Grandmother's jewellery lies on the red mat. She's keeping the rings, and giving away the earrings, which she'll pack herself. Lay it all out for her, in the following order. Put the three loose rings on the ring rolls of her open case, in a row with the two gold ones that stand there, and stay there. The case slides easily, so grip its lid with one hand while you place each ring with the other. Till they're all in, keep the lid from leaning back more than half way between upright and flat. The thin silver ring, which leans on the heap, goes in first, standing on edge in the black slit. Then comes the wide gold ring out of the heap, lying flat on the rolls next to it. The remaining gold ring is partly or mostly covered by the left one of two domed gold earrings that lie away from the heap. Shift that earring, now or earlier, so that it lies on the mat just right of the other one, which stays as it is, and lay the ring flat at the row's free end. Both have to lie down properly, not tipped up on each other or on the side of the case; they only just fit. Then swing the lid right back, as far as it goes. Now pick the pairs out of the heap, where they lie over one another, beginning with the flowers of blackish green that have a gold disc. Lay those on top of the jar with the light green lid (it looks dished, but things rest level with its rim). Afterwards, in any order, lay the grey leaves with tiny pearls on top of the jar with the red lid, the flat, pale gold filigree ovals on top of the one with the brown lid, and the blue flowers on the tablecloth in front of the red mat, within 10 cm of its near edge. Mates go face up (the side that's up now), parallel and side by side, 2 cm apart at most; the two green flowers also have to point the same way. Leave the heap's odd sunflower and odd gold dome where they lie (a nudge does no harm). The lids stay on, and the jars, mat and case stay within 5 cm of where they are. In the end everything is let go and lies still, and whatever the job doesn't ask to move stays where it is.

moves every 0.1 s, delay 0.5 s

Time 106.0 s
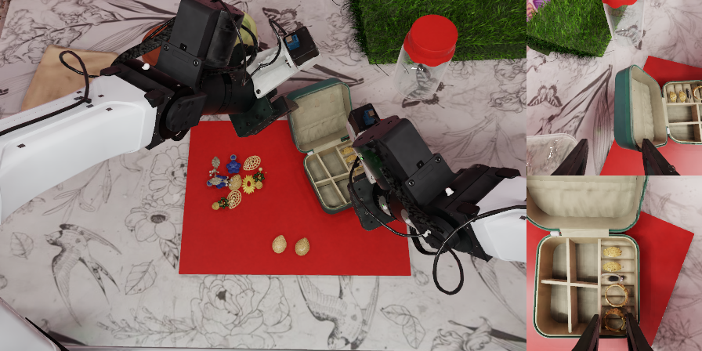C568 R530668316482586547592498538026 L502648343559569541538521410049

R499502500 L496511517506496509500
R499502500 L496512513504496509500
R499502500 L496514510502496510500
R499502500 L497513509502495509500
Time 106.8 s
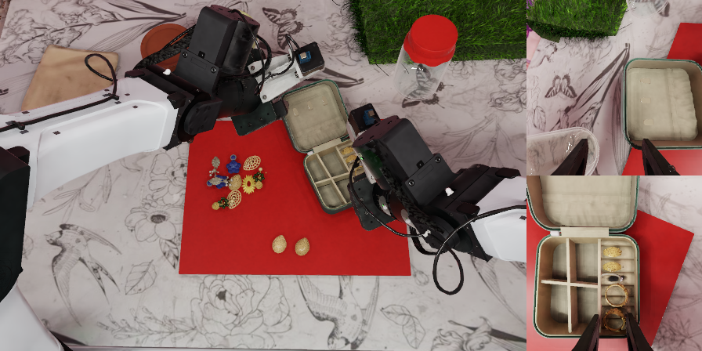C568 R530668316482586547592498538026 L499656349545574551535538414049

R499502500 L496517498496494509500
R499502501 L495517498496495507500
R500502501 L494517497495494507500
R499502500 L493518497494494507500
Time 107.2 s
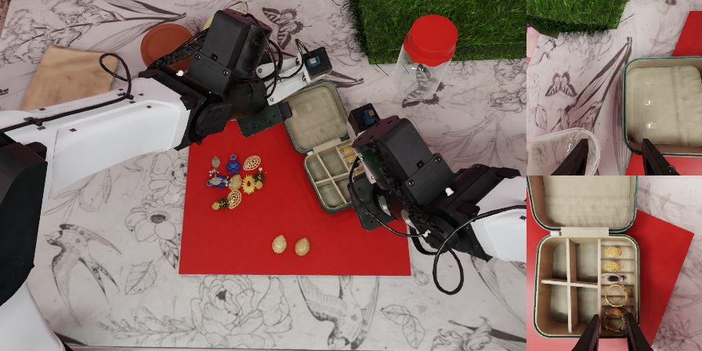C568 R530668316482586547592498538026 L500658350540575552534541415049

R499502500 L493518497494495507500
R499502500 L493518497495495506500
R499502500 L495515498496496504500
R499502500 L498514498496497502500
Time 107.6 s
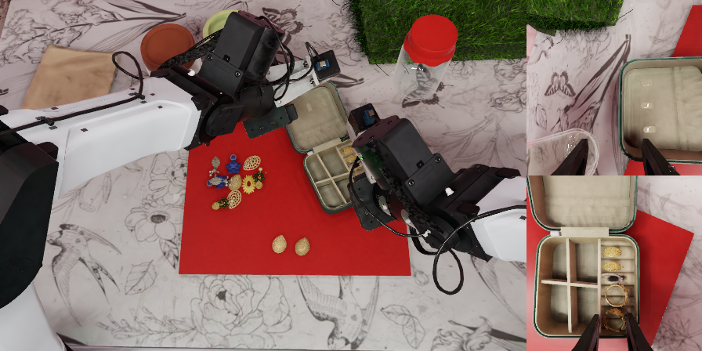C568 R530668316482586547592498538026 L501659350536576553533543416049

R499502500 L499513499496498502500
R499502500 L499513499497498502500
R499502500 L499513499497498502500
R499502500 L498513499497498502500
